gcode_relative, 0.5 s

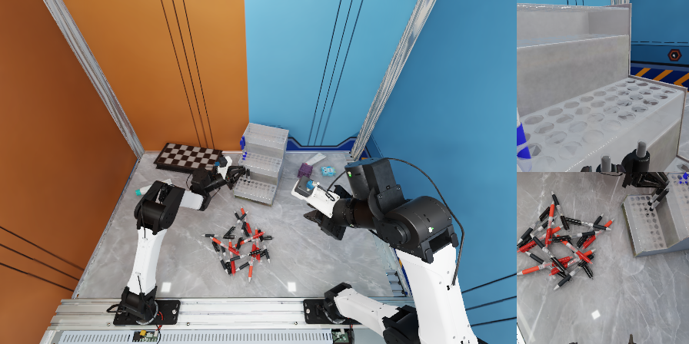R 156 -185 394, 48 49 -73, 85 -48 24, 28. L 508 11 149, 48 -87 9, -87 -49 -5, 14. Camera -126 -55 878, 65 0 -76, 0 -100 0

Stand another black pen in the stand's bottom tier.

T1 G91 G1 X31.6 Y20.5 Z-26.8 A3.9 B15.7 C-15.2 S27.8
T2 G91 G1 X-2.4 Y7.1 Z2.6 A0.1 B-0.5 C0.0 S28.5
